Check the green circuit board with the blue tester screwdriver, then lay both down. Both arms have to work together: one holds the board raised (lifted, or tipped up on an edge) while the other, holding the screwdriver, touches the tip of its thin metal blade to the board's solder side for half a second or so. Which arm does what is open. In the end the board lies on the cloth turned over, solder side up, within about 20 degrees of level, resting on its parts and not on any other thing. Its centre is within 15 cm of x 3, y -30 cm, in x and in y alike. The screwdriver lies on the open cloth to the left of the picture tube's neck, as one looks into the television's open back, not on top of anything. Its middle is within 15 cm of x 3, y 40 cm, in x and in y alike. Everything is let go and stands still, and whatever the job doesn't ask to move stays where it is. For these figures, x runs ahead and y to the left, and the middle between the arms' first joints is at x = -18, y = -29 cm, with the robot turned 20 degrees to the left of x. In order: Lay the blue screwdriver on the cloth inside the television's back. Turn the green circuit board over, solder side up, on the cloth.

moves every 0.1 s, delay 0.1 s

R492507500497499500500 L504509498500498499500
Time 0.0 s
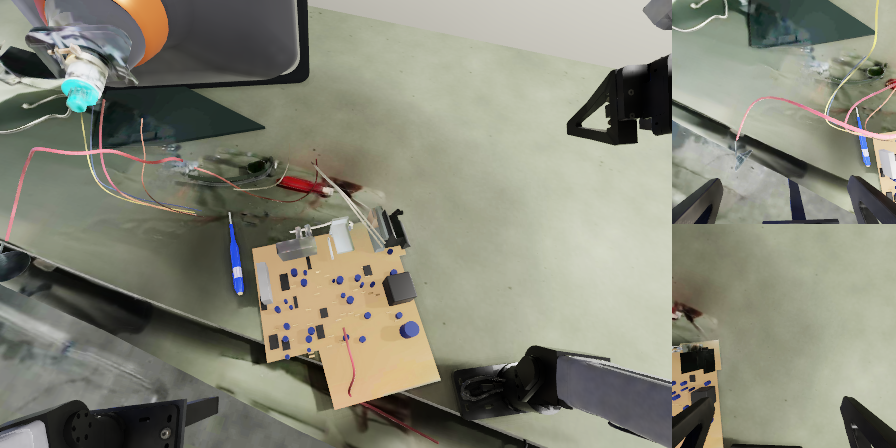C564 R583564316495589546599500511092 L408561294495588548599500510092

R485513501494498500500 L509518496500495498500
R476523501490498499500 L515527494500493498491
R470530502486498498500 L519526494503491499491
R469533501485500497500 L519526495505489500495
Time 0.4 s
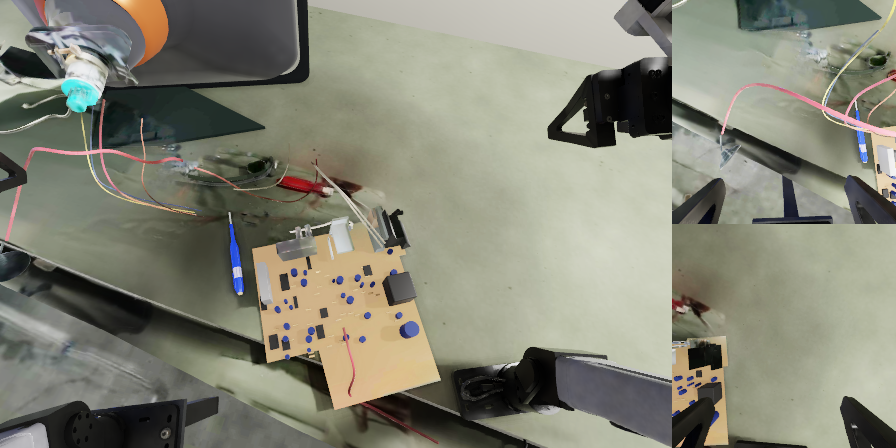C564 R573570317491592538598502518092 L414573291497590543599497513084

R482524500489502497500 L510515499506490500500
R483524498489503496500 L511515501507490500493
R481525499488503495500 L514517502508490501493
R472531499486501495500 L521526499507491500500
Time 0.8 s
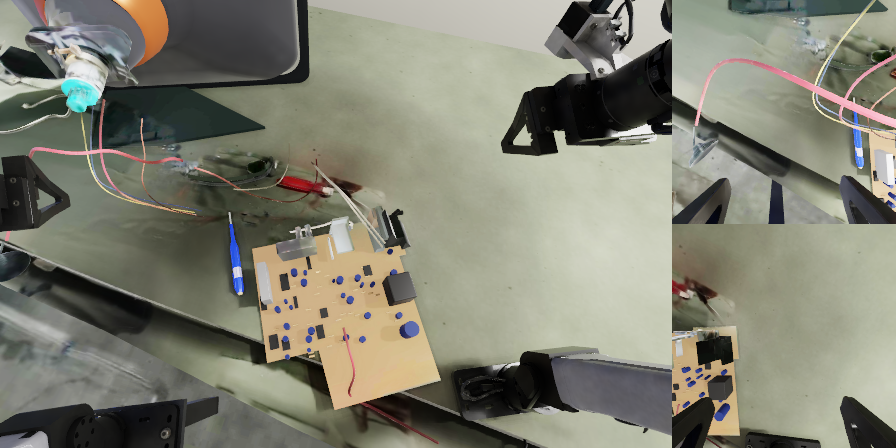C564 R564577317492596527598503519092 L421582289496590544598496518077

R480527498488501495500 L513516501507491500500
R482526497489502495500 L512514503508491500492
R480526497489502494500 L516516504508491500492
R473530497487501494500 L523523500508493500500
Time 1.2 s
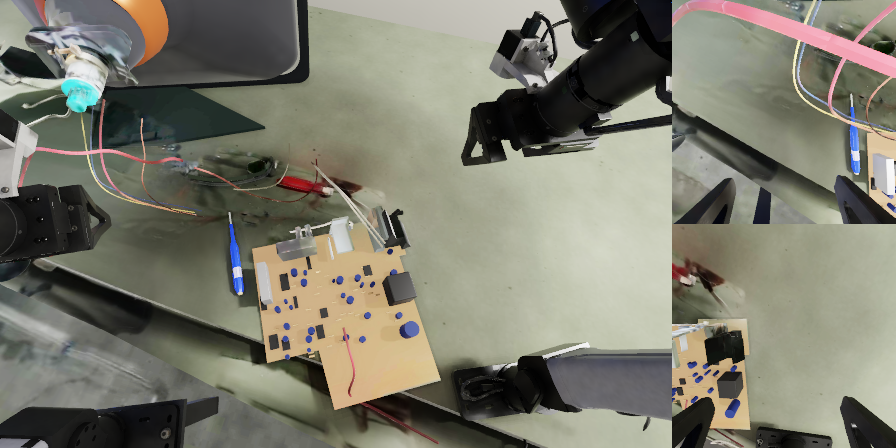C564 R555585317493599516598503521092 L429591287495589545598495521070

R480526497489501494500 L515515502508493500500
R482524498490502494500 L515513503508492500493
R480523498491502494500 L518513504509492500493
R473527498490500494500 L525519501508494499500
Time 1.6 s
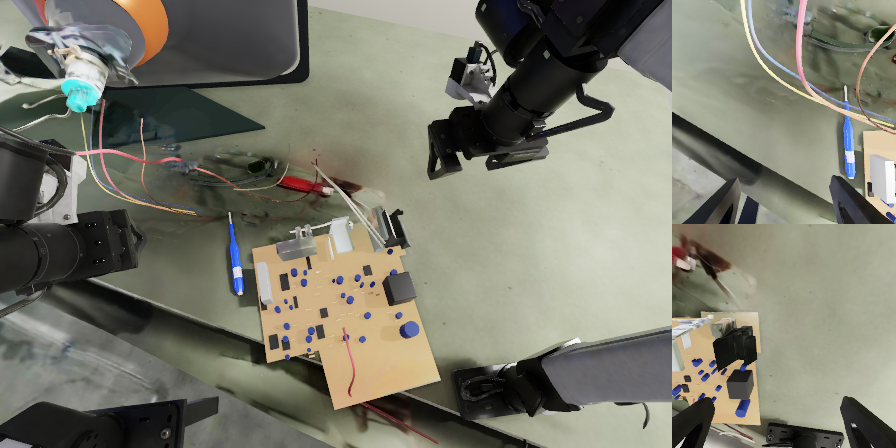C564 R547594316497600504597502522092 L437599286495588547598495521063

R479521499492500494500 L517513502507493499500
R478519501493501495500 L517511503508492499493
R476518501493501496500 L521512504507493500493
R470523500492501495500 L527520500506495500500
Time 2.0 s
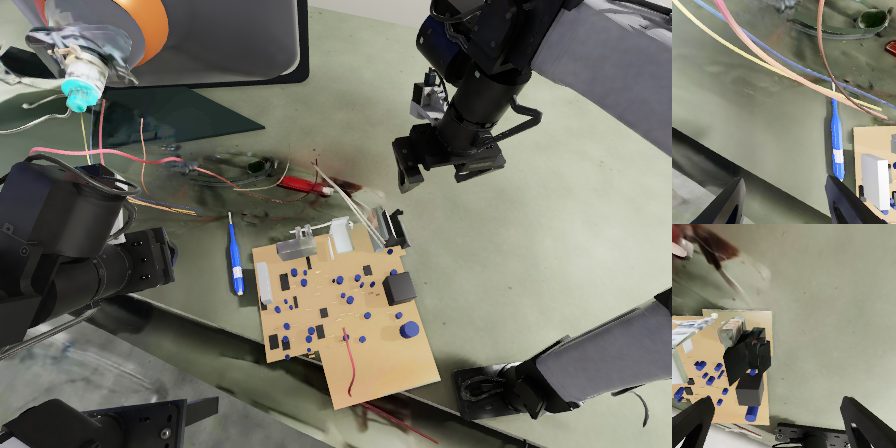C564 R539602316501600496597500524092 L446605284495587549597493521057

R477520498492500496500 L518516502504494501500
R480517497493501496500 L518516502504493502493
R484512497495501498500 L520514502504494503493
R483511497495501498500 L523517500503495504500
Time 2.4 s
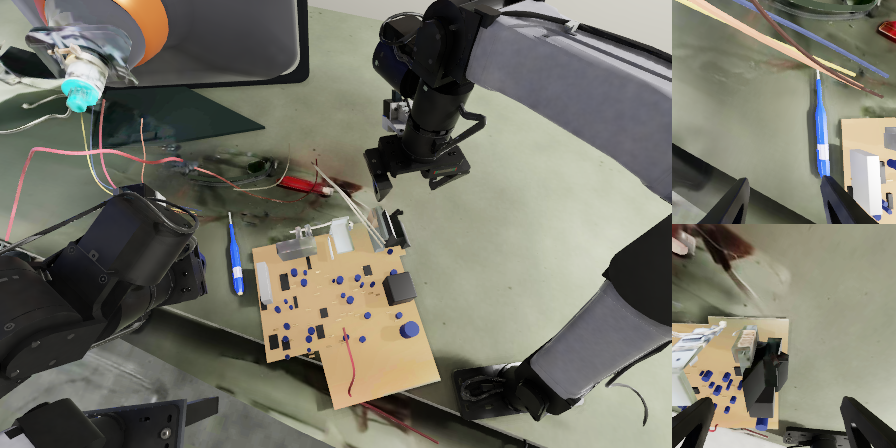C564 R533608317504600491597499525092 L453611283494587549597494522050

R484511495494500498500 L519516500502495504500
R489507496495501498500 L508508503503494503500
R493503496496501499500 L506505503504495503495
R497500495497501499500 L506504503504495503495
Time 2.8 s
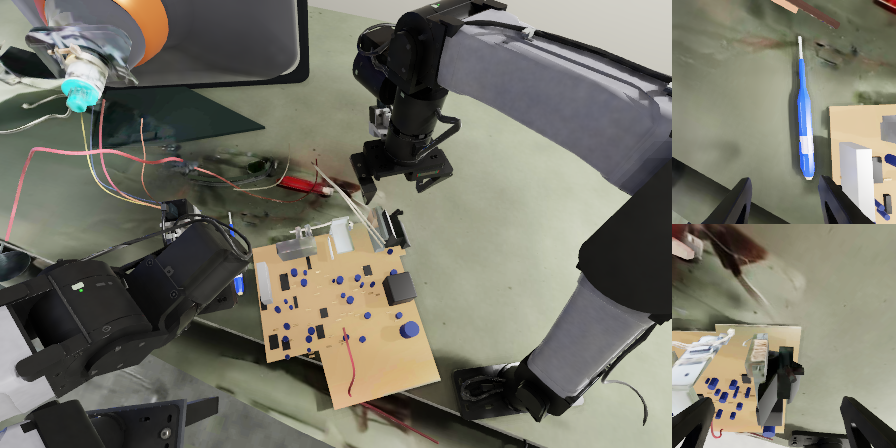C564 R530611317505599489597498525092 L459617282491587548597497523047

R498499495497501499500 L507505502503497504500
R498500495497501499500 L506504503502497504500
R498499495497501499500 L505501504503497503500
R498499495497500499500 L505499505503497503500
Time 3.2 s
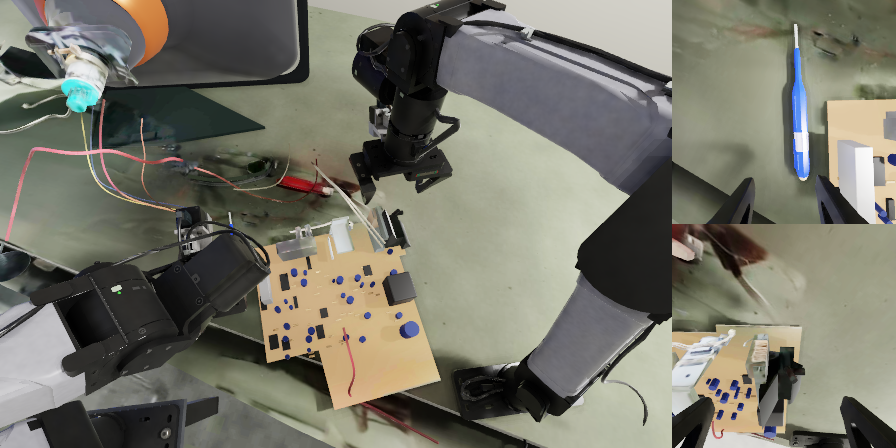C564 R530611317505599489597498524092 L462620281489588546597500523046

R498500495497500499500 L506498506504498503500
R498500495497500499500 L506497506504498502500
R498499495497500499500 L505495506504498502500
R498499495497500499500 L504494506504498502500
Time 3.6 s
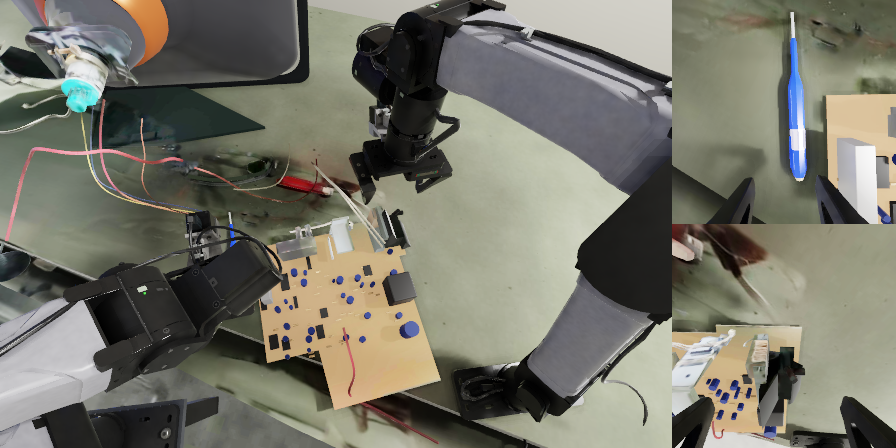C564 R530611317505599489597498524092 L463622280487588545597502524046

R498499495497500499500 L503493507504498502500
R498500495497500499500 L501493507504498502500
R498500495497500499500 L500492507504498502500
R499500494497500499500 L500492506504499502500
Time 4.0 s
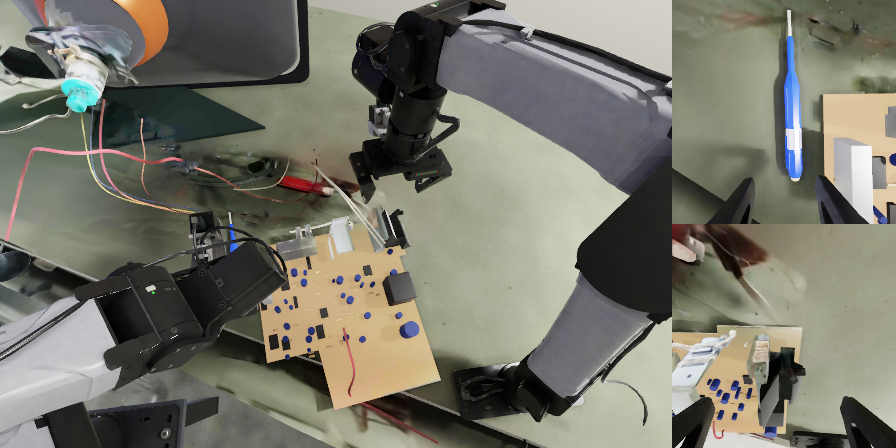C564 R530611317505599489597498525092 L464622280487588545597502524046

R499500494496500499500 L500492506504499502500
R499500494496500499500 L500492506504499502500
R499500494496500498500 L500492506504499502500
R500501493496500498500 L500492506504499502500
R501501493496500498500 L499494505503499502500
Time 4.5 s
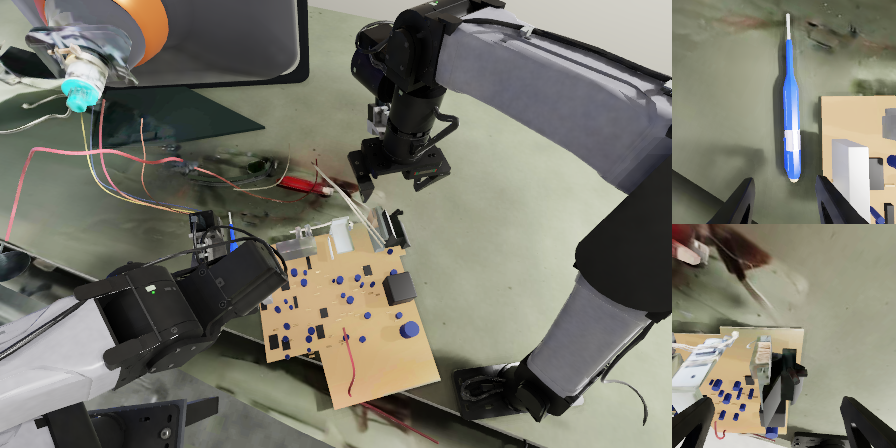C564 R529611317504599489597499525092 L465621281487587548597501524046

R502501492496500498500 L498497503502499502500
R502501492496500498500 L497499500
R502501492496500498500 L497500499
R502501492496500498500 L498501499
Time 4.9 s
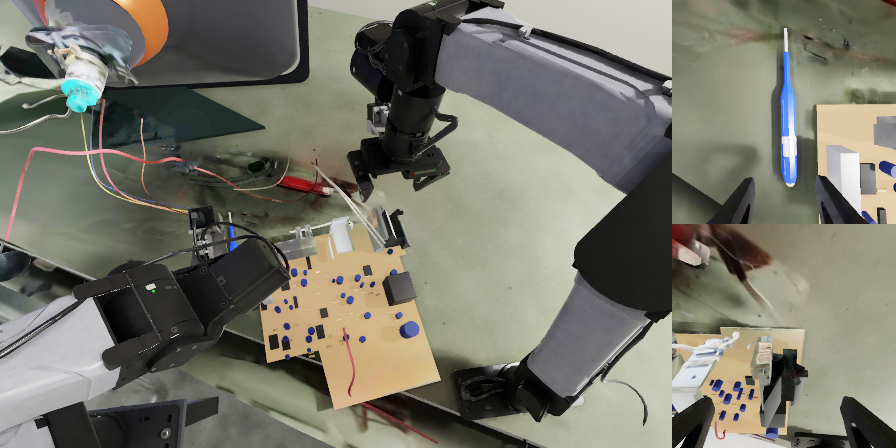C564 R529611317504599489597499525092 L465620282486586549597501525046

R502501492496500498500 L498501499
R502501492496500498500 L498501499
R502501493497500498500 L498501499
R501500495 L498501499
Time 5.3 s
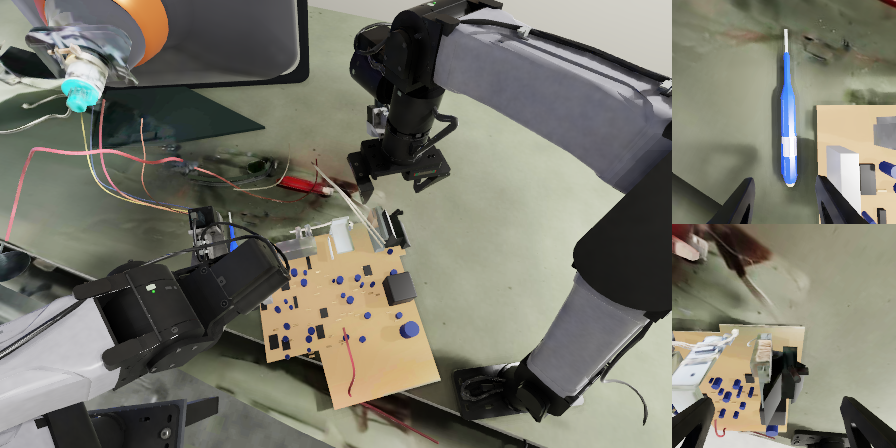C564 R529611316505599487597498525092 L465620282486586549597501525046

R501500498 L498501499
hold
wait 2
R501506497496501499500 L499505503500500500494
R501512495493501498500 L500510506500501500494
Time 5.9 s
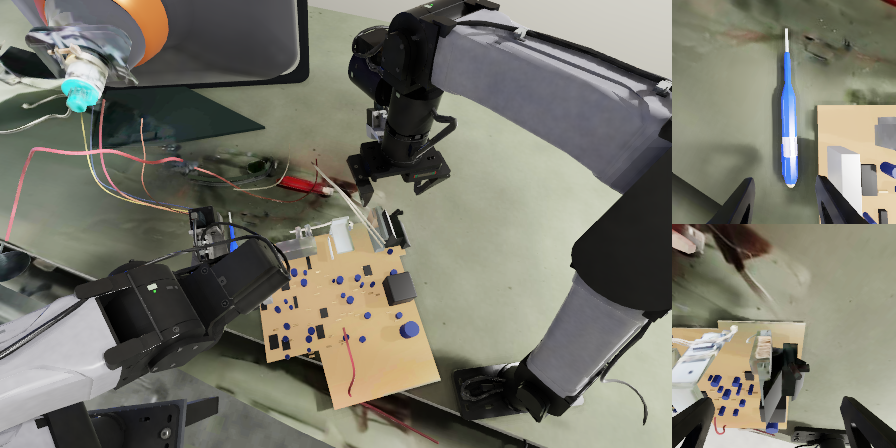C564 R529612315506599485597498525092 L465621282486586549597502525042

R502523491486501496500 L499518511499502501487
R502528489483500496500 L499523514499502501490
R502524489485500497500 L497523512499503501495
R504519489488500498500 L497521508499503500500
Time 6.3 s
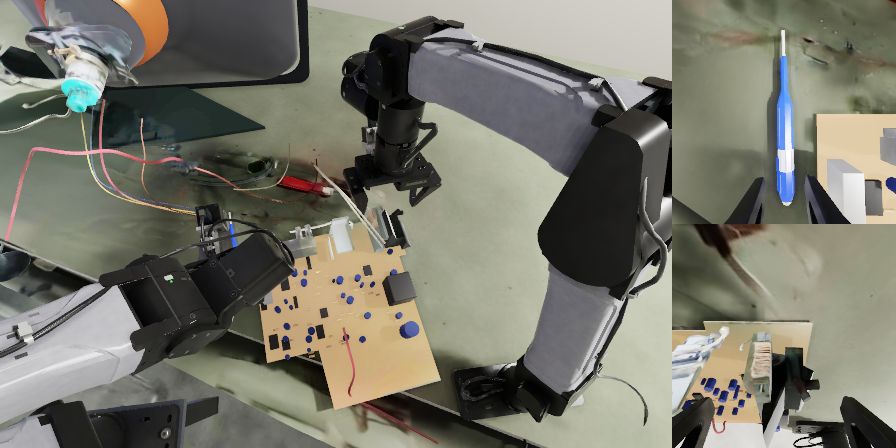C564 R529621312511595471597496524092 L465625286484586549597503526031

R504513490491500499500 L498517506499504499500
R505512490492499499500 L498516505499503499500
R506513490493499499500 L498516503498503499500
R506511490494499499500 L499513501498503499500
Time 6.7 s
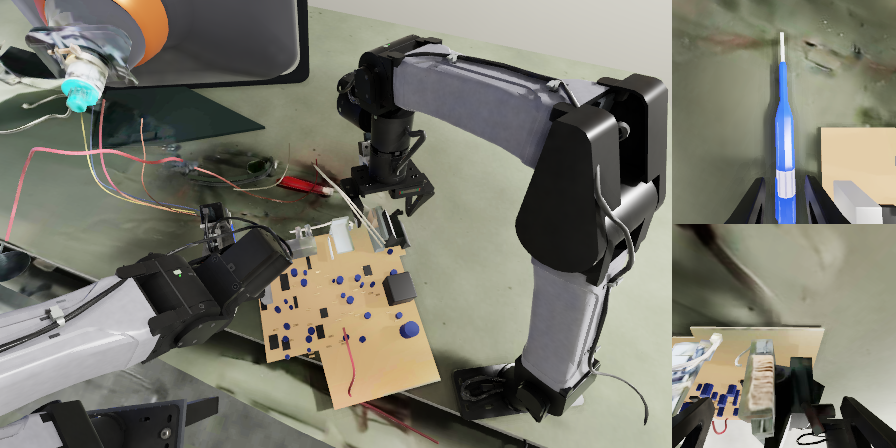C564 R529624311511593466597497524092 L464628288485585550597502525031

R507510491495499499500 L498512500498503499500
R506511492496499500500 L498511499497503500500
R506512493497499500500 L497512498497503500500
R505513494 L497512497497502500500
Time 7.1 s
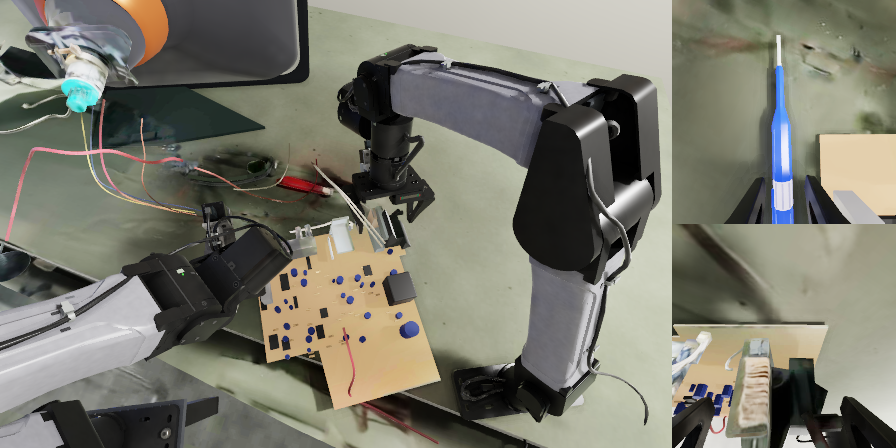C564 R530627308513592462597496524092 L464629289485585551597502524031

R503511497 L498511497497502500500
R502509498 L497510497497502500470
R502507499 L497509496497502500470
R502505499500499502460 L497508496497502499488
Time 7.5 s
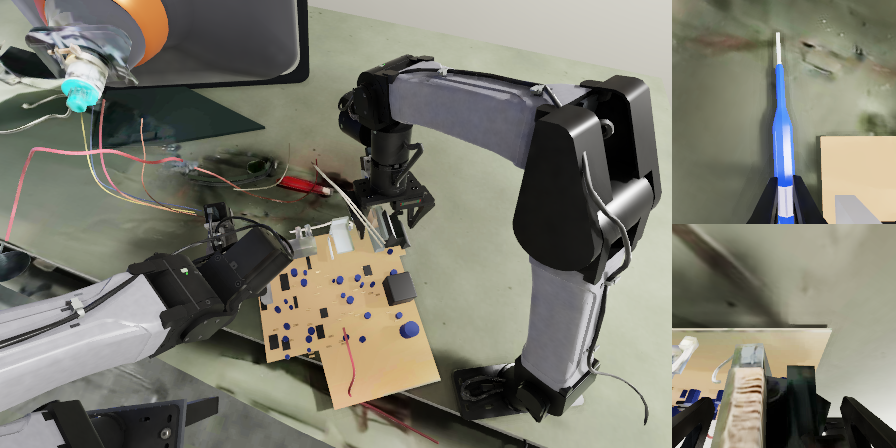C564 R530628307513592462597496524092 L465630290485585551597502524012

R502504499500499501460 L497508496497502500490
R502503500500499501460 L497508496497502500490
R501502499500499502460 L497508496497502500490
R501502499500499502460 L497508496497502500490
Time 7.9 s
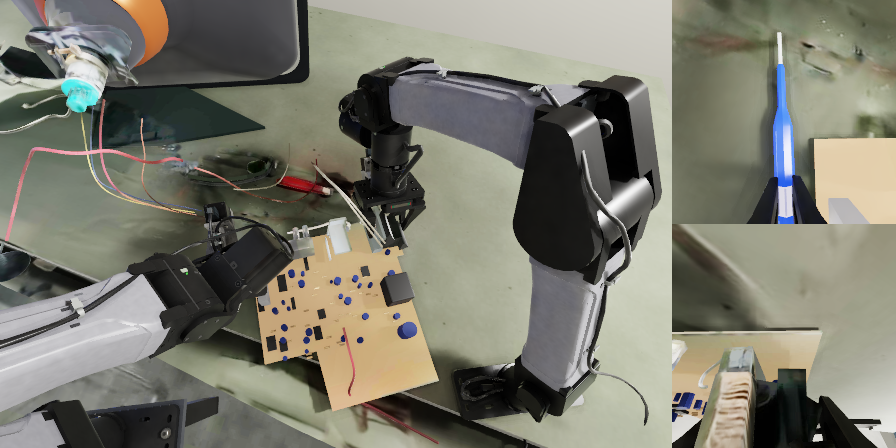C564 R531629307513592462597496524059 L465630290485585551597502524012

R501503499500499502460 L497508496497502500490
R501502499 L497508496497502500490
R501502499 L497508495497502500490
R501502499 L496508495497501500490
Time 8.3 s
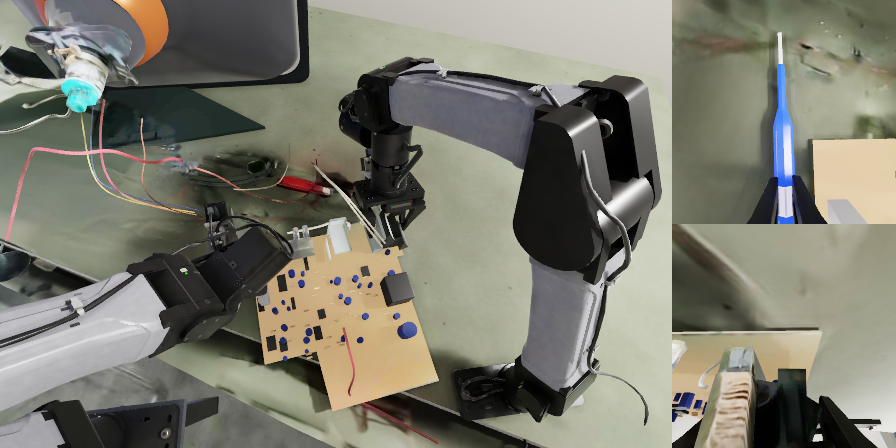C564 R531629307513592462597496524059 L465630290486585551597502524012

R501502499 L496508495497501500490
R501502499 L496507494497501500490
R501503499 L496507494496501500490
R501502499 L496508494496501500490
R500503500 L496507494496501500490
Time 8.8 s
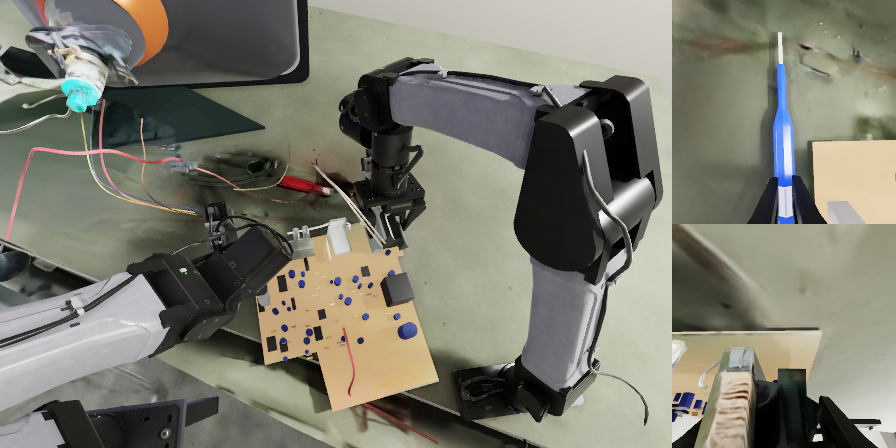C564 R531629307513592462597496524059 L465630290486585551597502524011

R500502500 L496507494496501500490
R500502500 L496507494496501500490
R500502500 L496508494496501500490
R499502500 L496508494496501500490
R499502500 L496507493496501500490
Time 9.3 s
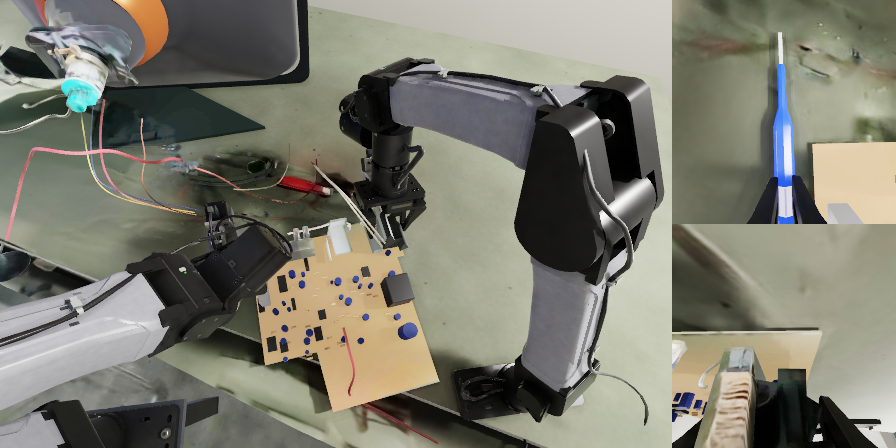C564 R531629307513592462597496524059 L465630290487585551597501523011

R499502500 L496507493496501501490
R500502500 L496507493496501501490
R500502500 L496507493496501501490
R499502500 L496507493496501501490
R499502500 L497502490496501501490
R499502500 L497496488497501501490
R499502500 L493486485495502500490
L488476483494502500490
R499496497 L475473486492504499490
R499491495 L465474493492506499490
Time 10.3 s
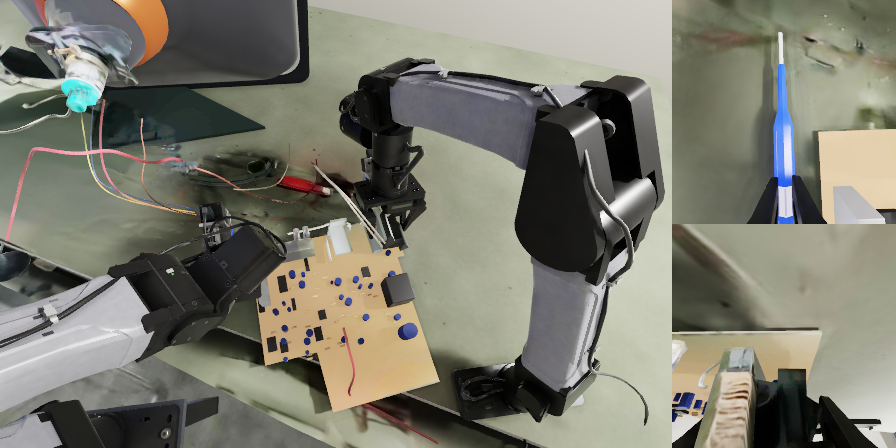C564 R531629307513592462597496524059 L462626287488587547598501522011

R499490495 L468481496493506499490
R498478491499502506490 L468486493492510499490
R497466487498505509490 L468489490491513499490
R495452484497510516490 L466487489493515497490
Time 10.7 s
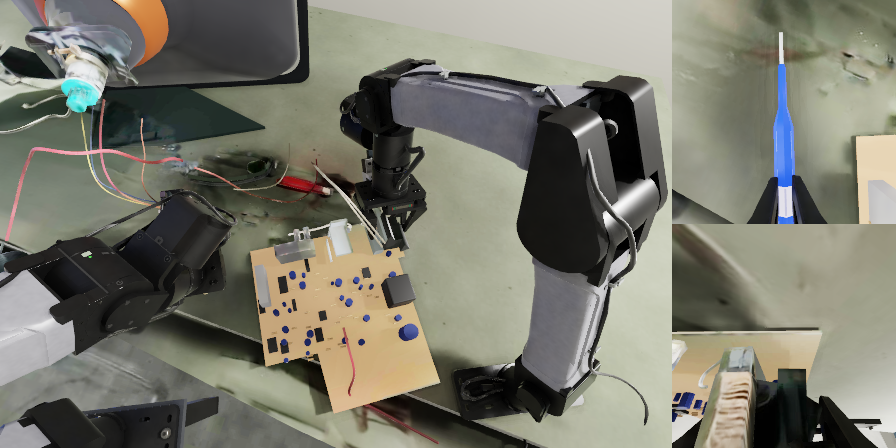C564 R531628305513592462597496523059 L447621287492591540598500519011

R490439481497514522490 L468485489495517496490
R488428480497517528490 L475487488496519496490
R487423478498518530490 L480488489497520496490
R484425477498517531490 L485489489498521496490
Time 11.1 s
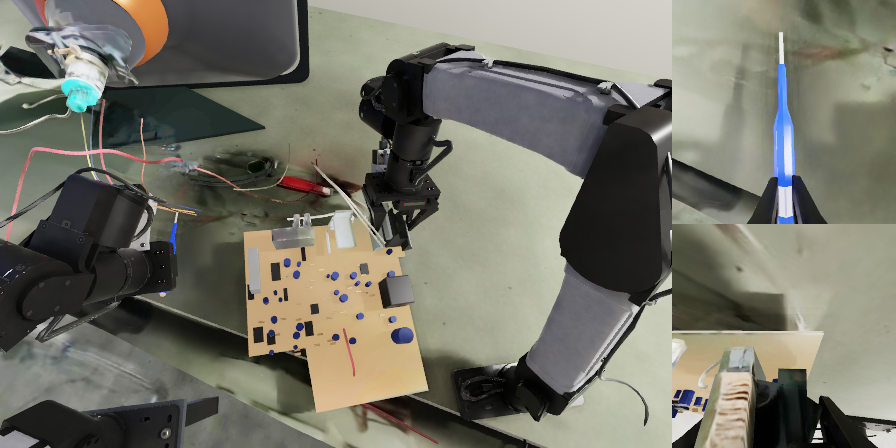C564 R531618305493593464598512513059 L437619286499593537599497511011

R482429477498516532490 L487488489500520496490
R479432480500515533490 L490487491501520496490
R478433484502514535490 L492487492502520496490
R475434491507512536490 L494487494503519496490
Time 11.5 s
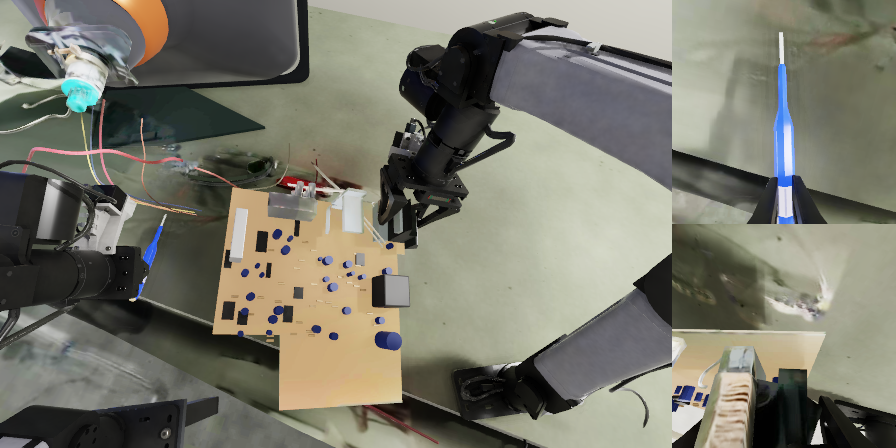C564 R530604300468590470594533500059 L429617283507594534600494496011

R473433496510510537490 L495485497504519496490
R472434501514508538490 L497483500506518496490
R472434504516506538490 L497481502506518496490
R472435507519504538490 L498480505507518496490
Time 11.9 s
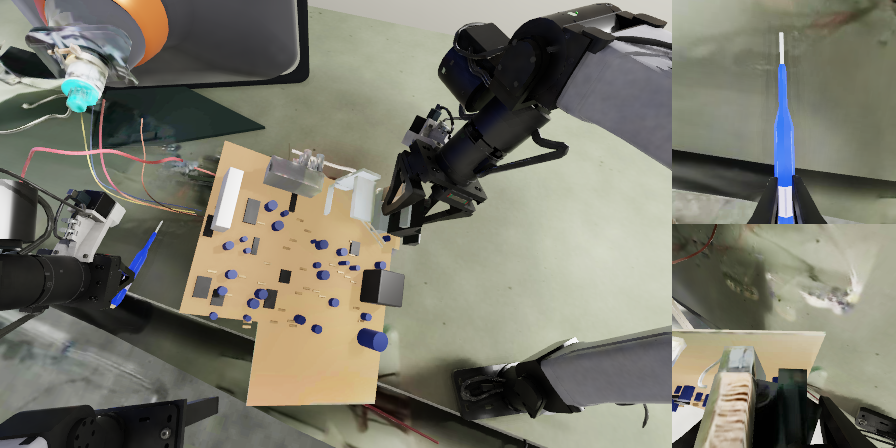C564 R528595300449584482586551499059 L425617281514593533598491484011

R471433510522502538490 L498479507507518496490
R471433512525500538490 L500481508507517496490
R471430515527499537490 L500483508506517496490
R472428516529497537490 L501484509506517496490
